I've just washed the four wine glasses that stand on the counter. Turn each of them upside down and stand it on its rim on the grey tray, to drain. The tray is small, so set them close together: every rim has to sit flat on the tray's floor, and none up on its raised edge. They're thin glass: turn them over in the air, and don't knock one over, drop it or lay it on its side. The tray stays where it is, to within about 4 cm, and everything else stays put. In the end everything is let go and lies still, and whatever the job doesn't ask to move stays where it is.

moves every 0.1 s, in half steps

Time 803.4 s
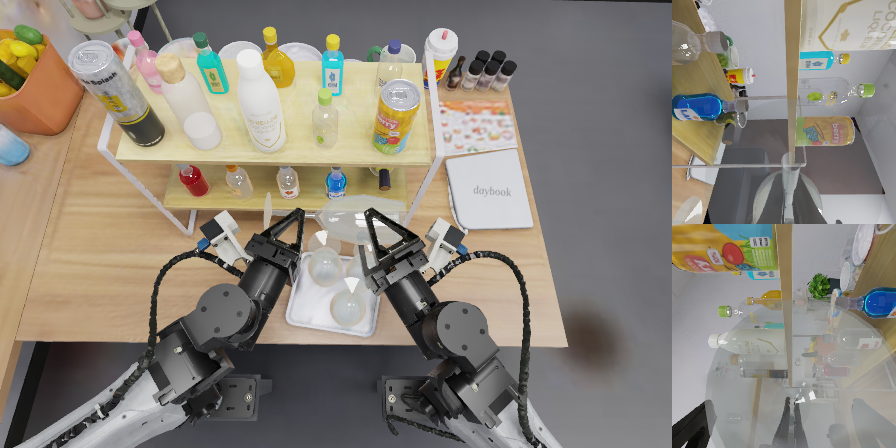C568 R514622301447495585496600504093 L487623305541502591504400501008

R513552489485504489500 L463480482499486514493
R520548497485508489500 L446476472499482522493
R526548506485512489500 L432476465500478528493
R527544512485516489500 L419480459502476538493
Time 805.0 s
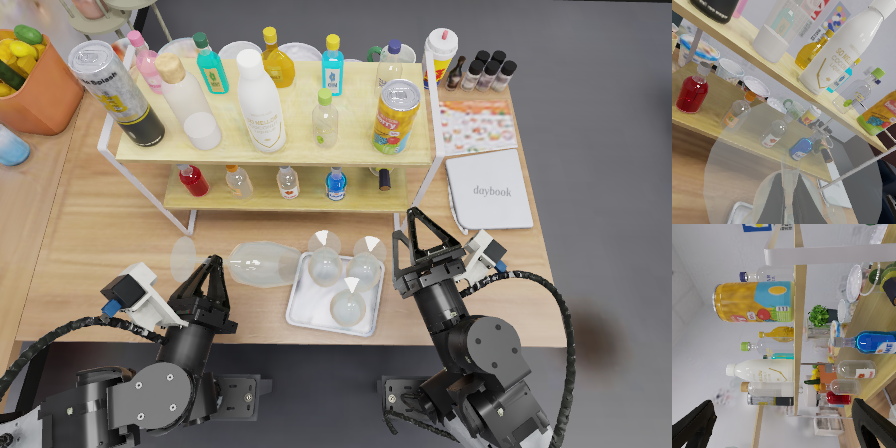C568 R528618300463494593496600504093 L459621286515510598579439494008

R519546509483510491500 L509556509497514544493
R519544509483510491500 L521554509494522534493
R519542509483510491500 L532550508490530525493
R519542509485510491500 L542546503491536517493
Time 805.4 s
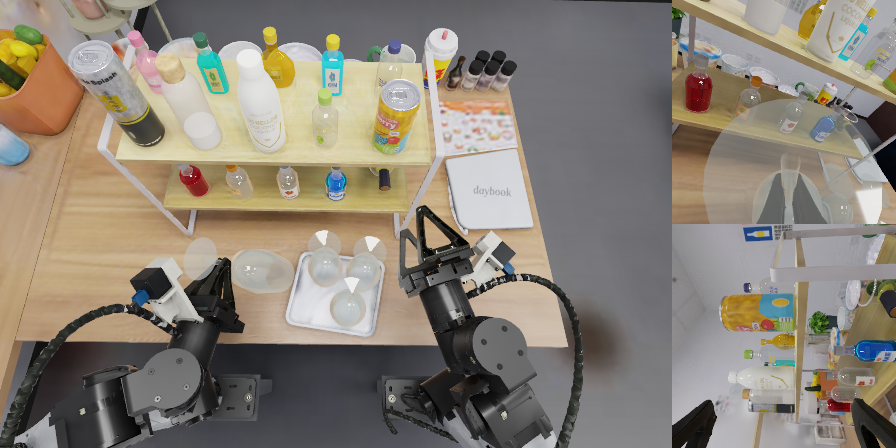C568 R531617301468494594496600505093 L461630288520519596591459489008

R519544509485510491500 L548540501491538513493
R517544509483508491500 L552536497491542511493
R515544509483508491500 L552530495493542510493
R513542509483506491500 L555526492495544508493
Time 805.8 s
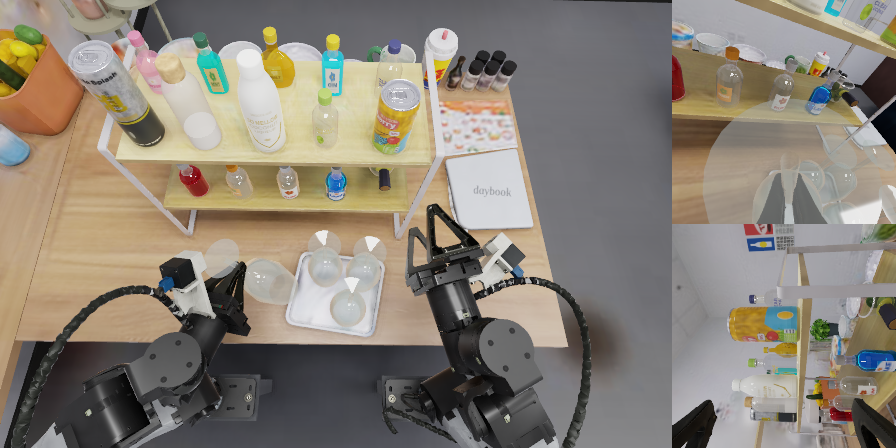C568 R534616301472494596496600505093 L465636289531527591592466479008

R511542509482506493500 L557524490499546510493
R509544509482506493500 L559520488503550510493
R507544509482504493500 L559514486507552512493
R507544509482504493500 L561506484511554513493
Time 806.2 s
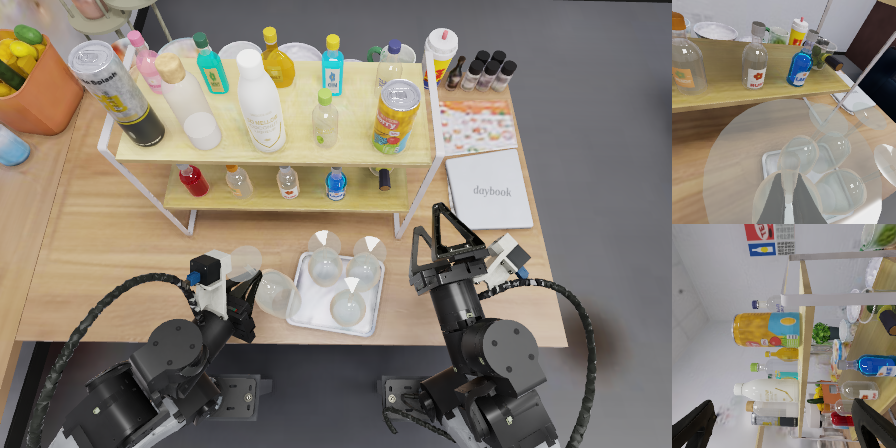C568 R536616301474494596496600506093 L471642287548536580588475459008

R509544509482504493500 L563500482517558513493
R507542509482504493500 L561498482521558511493
R505544508482504493500 L559498482523556512493
R501544508482502493500 L557500482527554510493
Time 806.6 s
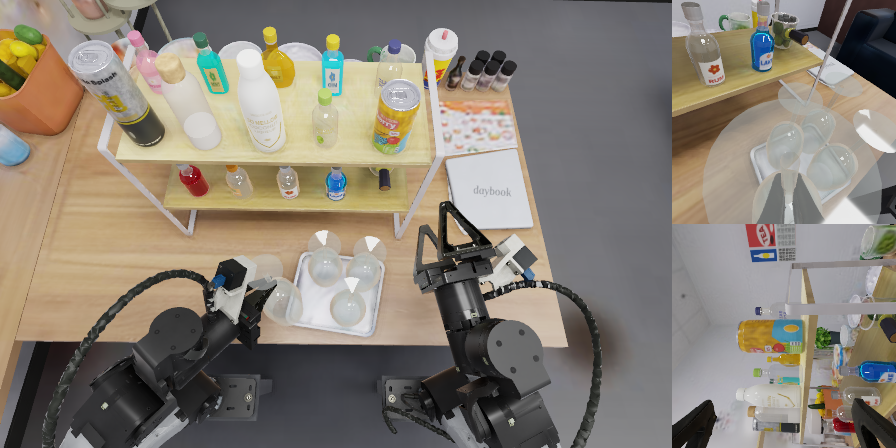C568 R537615301477493597496600506093 L477646285562540568577486438008

R503546508482502493500 L555502484530550508493
R503546508482502493500 L549510489528542504493
R503546508482502493500 L542510495526536500493
R499546508482500493500 L536502500522526495493
